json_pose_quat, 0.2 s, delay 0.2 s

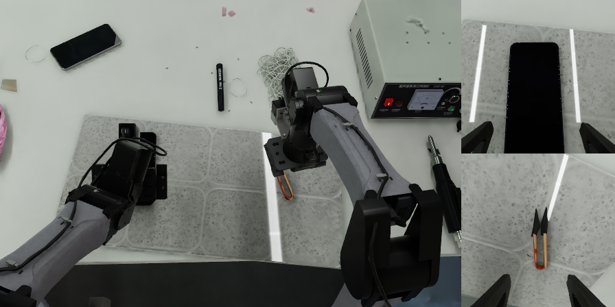R 342 -178 87, 3 2 -100, 23 -97 -1, 58. L 339 135 60, 60 -1 -80, -1 -100 0, 92. Camera -2 2 856, 44 -7 -90, -3 -100 6
{"right": {"position": [0.342, -0.178, 0.087], "rotation": [0.006, -0.993, -0.116, -0.018], "gripper": 0.058}, "left": {"position": [0.339, 0.135, 0.060], "rotation": [0.001, 0.949, -0.005, 0.316], "gripper": 0.092}}

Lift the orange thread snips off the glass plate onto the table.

{"right": {"position": [0.342, -0.179, 0.078], "rotation": [0.007, -0.993, -0.117, -0.014]}, "left": {"position": [0.345, 0.137, 0.053], "rotation": [0.000, 0.949, -0.004, 0.315]}}
